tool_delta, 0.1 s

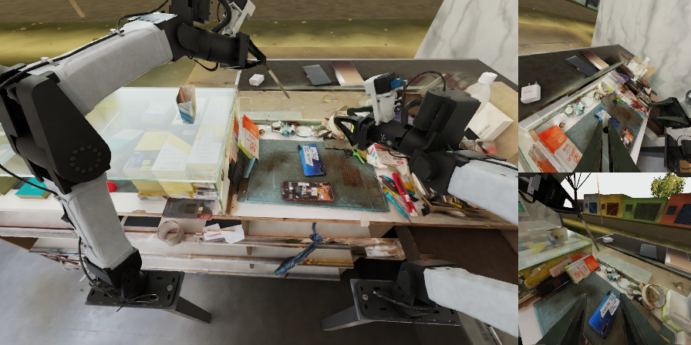R 204 302 426, -58 17 80, 80 -6 60, 46. L 0 217 553, 82 38 43, 56 -35 -75, 9. Camera 549, -2 77 64, 100 2 0

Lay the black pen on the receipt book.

R520492496504506491499 L491527531478491484494
